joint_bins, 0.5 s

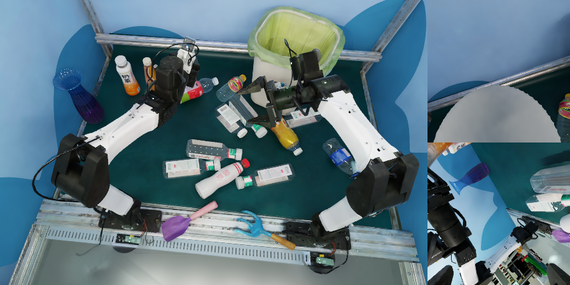R joints 23 91 85 -50 -57 68, 293 -38 268, -3 89 -46, -49 -41 -77, 88. L joints -25 85 61 12 -20 12, 455 158 284, 98 -8 -19, -13 -95 -28, 52. Camera -148 26 890, 46 3 -89, 8 -100 1

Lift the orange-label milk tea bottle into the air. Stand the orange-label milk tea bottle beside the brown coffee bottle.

128 128 128 128 128 128 254 139 164 173 97 117 91 104
